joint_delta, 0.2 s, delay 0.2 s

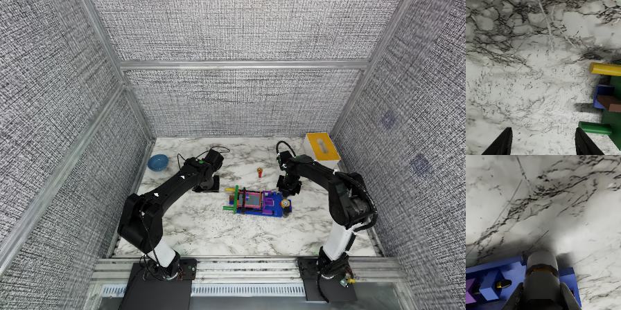R joints 19 106 73 -57 0 41, 316 -198 55, 1 -1 -100, -38 -93 0, 30. L joints -29 92 72 -58 -8 -28, 300 164 132, 25 1 -97, 0 -100 -1, 54. Camera -138 52 897, 64 0 -77, 0 -100 -1

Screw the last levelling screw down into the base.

R497507509494494450513 L500500500500500500501
